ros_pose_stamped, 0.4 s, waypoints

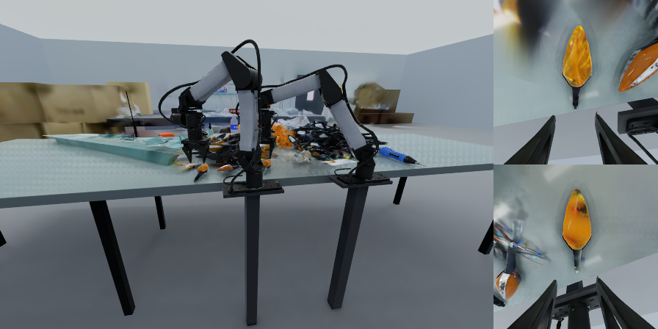R 173 150 83, 0 -1 -100, -45 -89 1, 53. L 158 446 82, -1 -1 -100, -25 -97 1, 53. Camera -623 362 316, 93 -16 -32, -17 -99 0
right_pose: {position: {x: 0.1729, y: 0.1500, z: 0.0830}, orientation: {x: 0.973, y: -0.232, z: 0.001, w: 0.005}}
right_gripper: {position: 0.0526}
left_pose: {position: {x: 0.1582, y: 0.4464, z: 0.0818}, orientation: {x: 0.992, y: -0.126, z: -0.005, w: 0.004}}
left_gripper: {position: 0.0528}

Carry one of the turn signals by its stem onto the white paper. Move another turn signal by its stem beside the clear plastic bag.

right_pose: {position: {x: 0.1755, y: 0.1479, z: 0.0614}, orientation: {x: 0.972, y: -0.235, z: -0.003, w: 0.012}}
right_gripper: {position: 0.0519}
left_pose: {position: {x: 0.1602, y: 0.4451, z: 0.0643}, orientation: {x: 0.991, y: -0.136, z: -0.006, w: 0.008}}
left_gripper: {position: 0.0524}
